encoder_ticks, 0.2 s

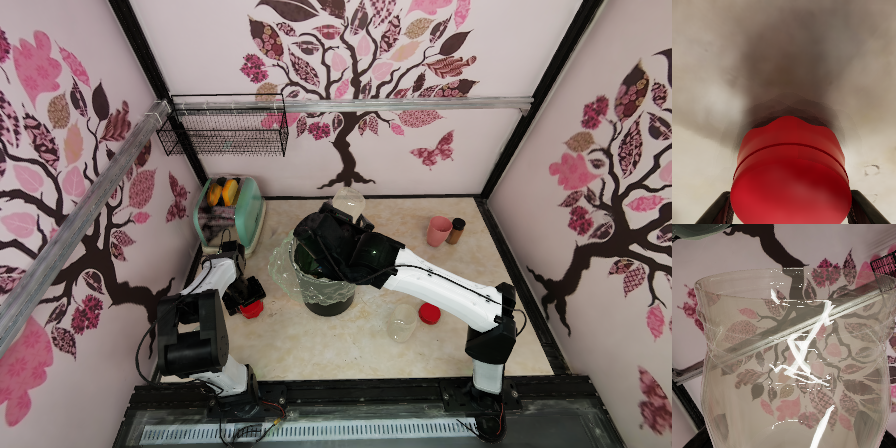R joints 66 111 123 -49 69 -119, 324 45 390, 97 -11 -23, 20 88 42, 74. L joints 8 91 54 -53 3 -23, 256 336 42, 2 -4 -100, 52 -86 4, 67. Camera -131 73 881, 65 -1 -76, -2 -100 0
2800,3308,3446,1486,2830,696,74,2136,3080,2662,1447,2080,1792,67

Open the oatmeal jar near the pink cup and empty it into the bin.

2804,3318,3455,1469,2852,690,33,2134,3095,2636,1473,2060,1795,26
